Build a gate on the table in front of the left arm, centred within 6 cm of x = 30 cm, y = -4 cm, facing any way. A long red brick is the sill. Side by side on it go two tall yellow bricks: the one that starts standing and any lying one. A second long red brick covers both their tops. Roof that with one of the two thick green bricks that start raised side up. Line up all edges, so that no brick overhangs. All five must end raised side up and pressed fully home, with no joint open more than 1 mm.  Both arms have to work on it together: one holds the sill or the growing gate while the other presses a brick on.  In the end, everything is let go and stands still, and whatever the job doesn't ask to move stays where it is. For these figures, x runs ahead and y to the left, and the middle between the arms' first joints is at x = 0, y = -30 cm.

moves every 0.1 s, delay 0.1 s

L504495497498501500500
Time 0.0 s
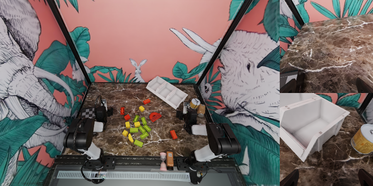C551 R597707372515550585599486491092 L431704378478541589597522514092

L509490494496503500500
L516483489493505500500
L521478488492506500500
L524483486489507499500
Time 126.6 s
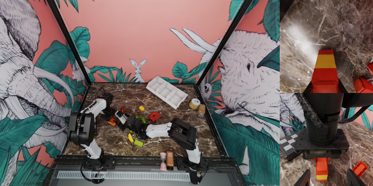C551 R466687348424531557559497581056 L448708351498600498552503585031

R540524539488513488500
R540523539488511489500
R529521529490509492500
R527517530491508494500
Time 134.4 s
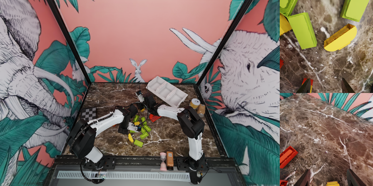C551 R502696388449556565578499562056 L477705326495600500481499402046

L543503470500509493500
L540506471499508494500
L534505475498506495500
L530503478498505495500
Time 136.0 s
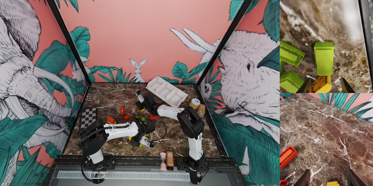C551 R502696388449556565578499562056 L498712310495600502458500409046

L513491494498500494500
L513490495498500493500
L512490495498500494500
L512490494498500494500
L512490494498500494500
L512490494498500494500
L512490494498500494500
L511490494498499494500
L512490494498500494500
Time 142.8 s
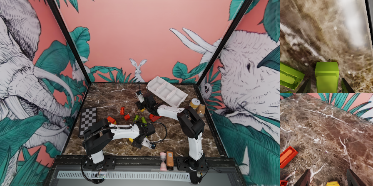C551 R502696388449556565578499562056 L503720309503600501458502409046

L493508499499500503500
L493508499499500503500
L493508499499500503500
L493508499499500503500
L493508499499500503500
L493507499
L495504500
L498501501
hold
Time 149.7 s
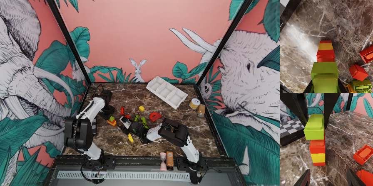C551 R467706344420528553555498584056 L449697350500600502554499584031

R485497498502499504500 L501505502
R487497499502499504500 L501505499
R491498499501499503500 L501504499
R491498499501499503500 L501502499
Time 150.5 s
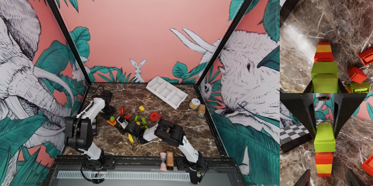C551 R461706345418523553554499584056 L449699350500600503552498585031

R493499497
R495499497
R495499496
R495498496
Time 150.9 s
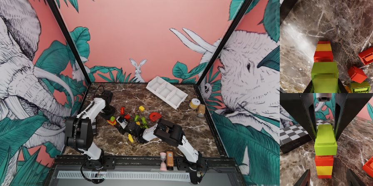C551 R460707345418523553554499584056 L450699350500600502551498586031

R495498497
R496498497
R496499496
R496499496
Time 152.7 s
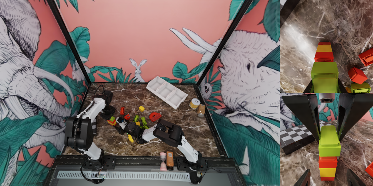C551 R459706344417521552553499585056 L449699350499600502551499586031

R490509505
R492507503
R494507503
R494506503
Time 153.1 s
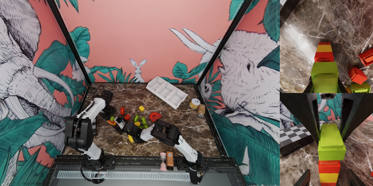C551 R456709345417521552553499585056 L449699350499600502551499586031

R494506503
R495508503
R495508503
R496508503
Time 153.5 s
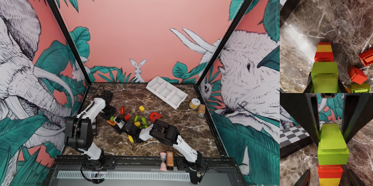C551 R454710346417520552553499585056 L449699350499600502551499586031

R497507502
R499506501
R500506501
R500506501
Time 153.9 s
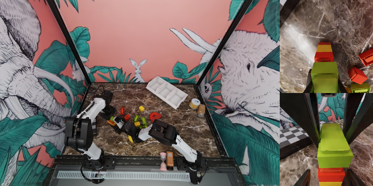C551 R453710347417519552553499585056 L449699350499600502551499586031

R500506501
R500506501
R501506501
R501505501
R501505501
R501505501
R501504501
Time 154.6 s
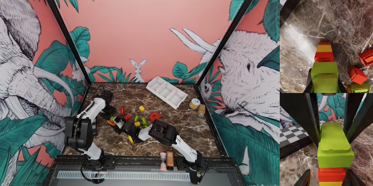C551 R453711347417520552552499585056 L449699350499600502551499586031

R501504501
R501504501
R501504501
R501503501
R501502501
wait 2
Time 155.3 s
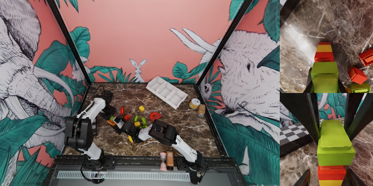C551 R453712347417521551552499585056 L449699350499600502551499586031

hold
hold
R500499500500500500460
R500499499500500500460
R500499499500500500465
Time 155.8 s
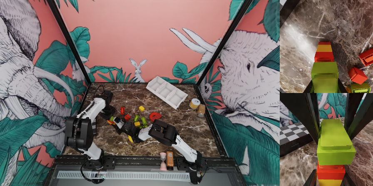C551 R453712347417522551552499585034 L449699350499600502551499586031

R500499500500500500471
R500499500500500500471
R500499500500500500471
L500501499500502500490
R500499499 L500502498499504499490
L499503497498506499490
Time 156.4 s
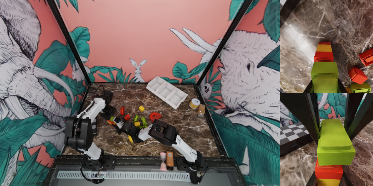C551 R453712347417522551552499585031 L449699350499600502552499586031

L500503498498507499490
L500502498498505499490
L500502499498503499490
L500502499
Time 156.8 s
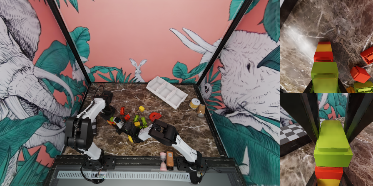C551 R453712347417522551552499585031 L449700350499600502556499583031

L500502499
L500502499
L500502499
L500502499
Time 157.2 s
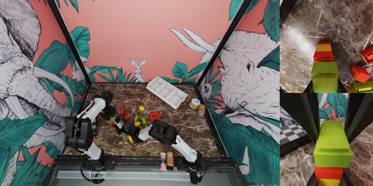C551 R453712347417522551552499585031 L450700350499600502557499582031

L500502499
hold
hold
hold
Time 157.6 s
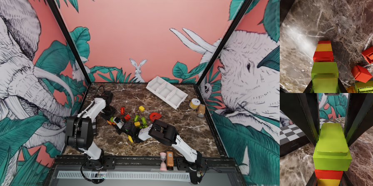C551 R453712347417522551552499585031 L450700349500600500557500582031

hold
L498500500
L497501500500499501490
L497501500
L498501500
L498501499
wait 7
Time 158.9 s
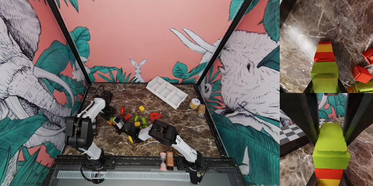C551 R453712346417522551552499585031 L449700349500600500557500582031

hold
hold
hold
hold
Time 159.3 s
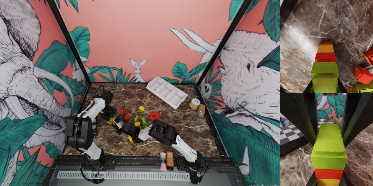C551 R453712346417522551552499585031 L449701349499600500557501582031

hold
L500502501499500500490
R500499499 L501505501498500500490
L501507500497500500490
L501510500495500501490
L500508500496500501490
L500511499495500501490
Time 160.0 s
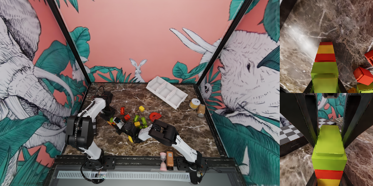C551 R453712346417522551552499585031 L449702349499600498557502582031

L500513498494500501490
L500514498494500501490
L500512498495500501490
L499511498496500501490
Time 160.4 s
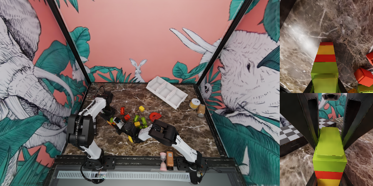C551 R453712346417522551552499585031 L449702349499600497557503582031

L499511498496500501490
L500511498496500501490
L500511498496500501490
L499511498496500501490
L499511498496500501490
L500511498496500501490
L500511498496500501490
L499511498496500501490
L499511498496500501490
L499511497496500501490
L500511497496500501490
L500513497497500500490
L499515497499500500490
L499515496
L499515496
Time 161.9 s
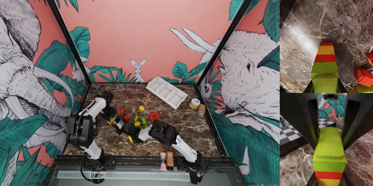C551 R453712346417522551552499585031 L449702349499600498557503582031

L499515496497500500490
L499515496496500500490
L499515496496500500490
L499515496496500500490
L499515496496500500490
L499515496496500500490
L499515496496500500490
L499515496496500500490
L499515496496500500490
L499515496496500500490
L499515496496500500490
L499515496496500500490
L499515496496500500490
L499505498498500500532
L499495500500500500533
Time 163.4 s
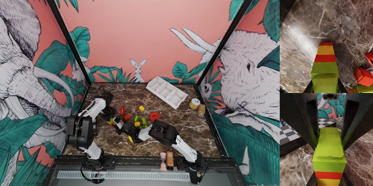C551 R453712346417522551552499585031 L449702349499600499557502582033

L499491500500500500527
R500499502 L500487501
R501499504 L501485502
R501500504 L501484503
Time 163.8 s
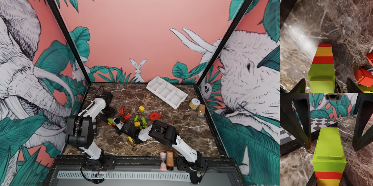C551 R453712345417522551552498586031 L449702349499600498556502583062

R501499504 L498482504
R501499504 L495480506
R501497504499501501533 L490477509
R500495504499501501533 L487477510
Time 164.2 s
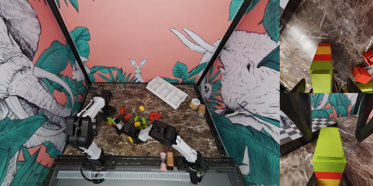C551 R453712345417522551552498586035 L447698351499600499555501583062

R501493504499501501527 L486482509
R500490504 L486488508
R500488504 L488494506497503500500
R500488504 L491496505498503500500
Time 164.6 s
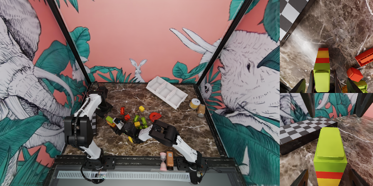C551 R453711345417523551552498586063 L442693354499600500555500584062

R500478504 L495496503
R500468504 L499496502
R501456504 L500496503
R502450503 L501497503
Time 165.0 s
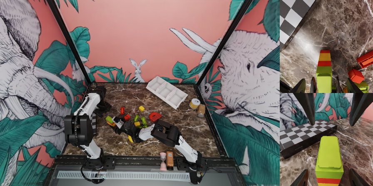C551 R453705345417522551552498586063 L441693354499600500555501583062

R503464502 L501497503
R507476499 L501497503
R511485496498501498500 L501497503
R516492493497501497500 L501497503
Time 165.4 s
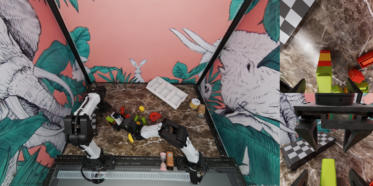C551 R454691344416519551551499586063 L441693354499600500556501583062

R518491492 L501497503
R518499494 L501499501
R516507496 L501500500
R510508499
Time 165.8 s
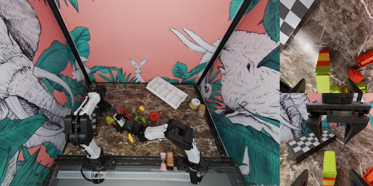C551 R460691340416524549550498586063 L441692355499600500556501583062

R507506501500502503500
R504501503501502505500
R504502504501502505500
R503503504500502504500
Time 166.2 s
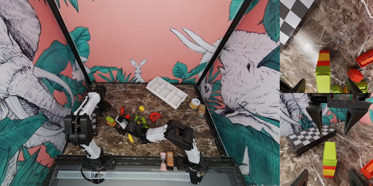C551 R462694338416525549550498586063 L441693355499600500556501583062

R502505504500502504500
R501508504500502503500
R501511505500502502500
R501514505
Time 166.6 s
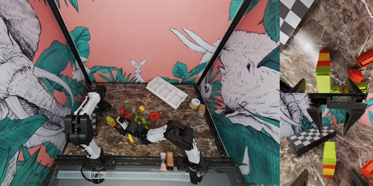C551 R463693338416522549550498586063 L441693355499600500556501583062

R500516505
R500517505
R500516505
R500514505
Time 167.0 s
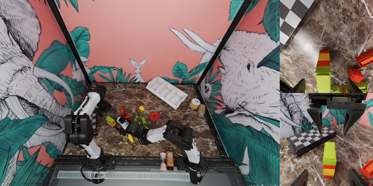C551 R463694338416521550550498586063 L441693355499600500556501583062

R500514505
R500514505
R500514505
R500515505
R500514505
R500514505
R500515505
R501515505
R500515505
R500507502499501500500
R500499500500500500500
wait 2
R500497503
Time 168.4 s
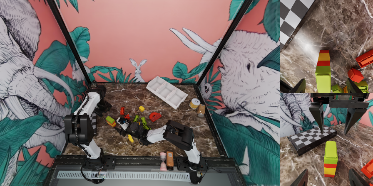C551 R463694337415521549550498587063 L441693355499600500556501583062

R500497503
R500497503
R500497503
R500497503
R500497503
R500497503
R500497503
R500497503
R500498502
R499498502
R499499501
R499498501
R499499501
R499499502
R499498502
R499499502
R499499501
R499498501
R499498501
R499498501
R499498501
R499499502
R499499502
R499498501
R499498501
R499498501
R499498501
hold
R499498501
hold
R499498501
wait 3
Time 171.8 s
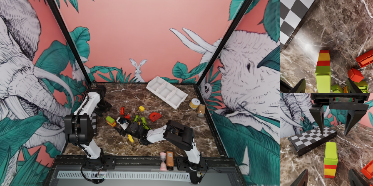C551 R463693337415521549550498587063 L441693355499600500556501583062

hold
hold
hold
hold
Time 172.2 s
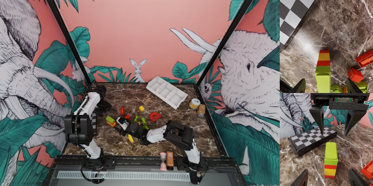C551 R463693337415521549550498587063 L441693355499600500556501583062

done
